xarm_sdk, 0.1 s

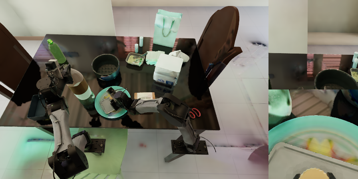R 288 179 63, 53 65 -54, 78 -63 -1, 30. L 327 383 350, 100 -6 1, -6 -100 5, 25. Camera -162 10 923, 52 2 -85, 2 -100 -1
right.set_servo_cartesian([288.2, 178.8, 62.9, -179.3, -57.0, 50.3])
right.set_gripper_position(275)
left.set_servo_cartesian([327.3, 383.2, 350.3, 72.7, -87.1, 103.8])
left.set_gripper_position(229)

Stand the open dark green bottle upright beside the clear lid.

right.set_servo_cartesian([295.2, 178.6, 46.2, -179.4, -59.8, 47.9])
right.set_gripper_position(235)
left.set_servo_cartesian([326.8, 379.9, 355.3, 2.2, -84.3, 173.2])
left.set_gripper_position(0)
